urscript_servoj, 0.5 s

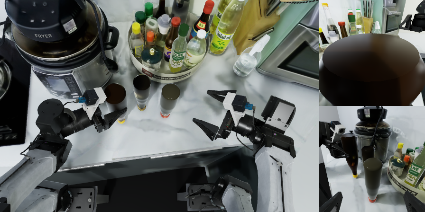R joints -24 56 33 -32 -81 -55, 234 -174 211, 50 86 -13, 87 -50 1, 94. L joints -11 67 15 41 49 9, 266 69 168, 49 -86 -12, -87 -49 -1, 56. Camera 2 -4 802, 37 -7 -93, -3 -100 6
servoj([-0.4270, 0.9813, 0.5711, -0.5527, -1.4063, -0.9674]) # right
rq_move(1) # right
servoj([-0.1896, 1.1724, 0.2584, 0.7205, 0.8564, 0.1524]) # left
rq_move(103) # left

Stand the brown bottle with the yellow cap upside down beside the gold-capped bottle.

rq_move(0) # right
servoj([-0.1913, 1.2499, 0.2109, 0.8310, 0.8376, 0.1438]) # left
rq_move(0) # left
